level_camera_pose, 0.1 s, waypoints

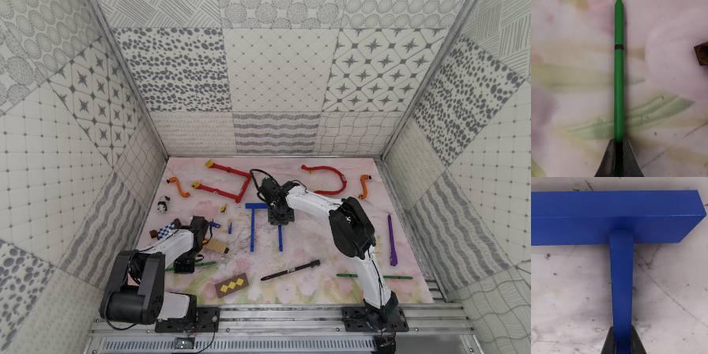R 63 861 462, -1 99 12, 100 1 1, 12. L -313 861 279, -48 88 -7, -15 0 99, 8. Camera 881, 0 77 64, 100 0 0
R516715366499599512600501501012 L422715320452588493485500599008

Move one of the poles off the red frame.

R516715366500599512600500502000 L422715320452588493486500599000
